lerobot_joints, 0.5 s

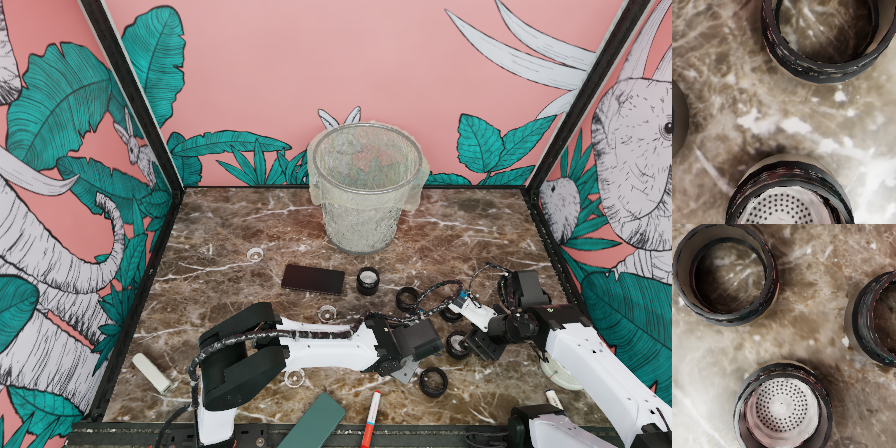R joints 7 59 35 -46 -17 -41, 207 -233 87, 28 33 -90, 76 -65 1, 56. L joints -75 107 70 -33 -15 -33, 170 -69 54, 33 -23 -91, -58 -82 -1, 55. Camera -141 64 890, 64 0 -77, 1 -100 0
{"right_j1.pos": 6.8, "right_j2.pos": 59.2, "right_j3.pos": 35.1, "right_j4.pos": -46.3, "right_j5.pos": -16.8, "right_j6.pos": -41.0, "right_grip.pos": 62, "left_j1.pos": -75.5, "left_j2.pos": 107.3, "left_j3.pos": 70.0, "left_j4.pos": -33.0, "left_j5.pos": -14.7, "left_j6.pos": -33.4, "left_grip.pos": 61}

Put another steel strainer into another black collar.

{"right_j1.pos": 6.8, "right_j2.pos": 59.2, "right_j3.pos": 35.1, "right_j4.pos": -46.3, "right_j5.pos": -16.8, "right_j6.pos": -41.0, "right_grip.pos": 61, "left_j1.pos": -67.0, "left_j2.pos": 97.8, "left_j3.pos": 64.8, "left_j4.pos": -35.7, "left_j5.pos": -13.3, "left_j6.pos": -29.8, "left_grip.pos": 69}
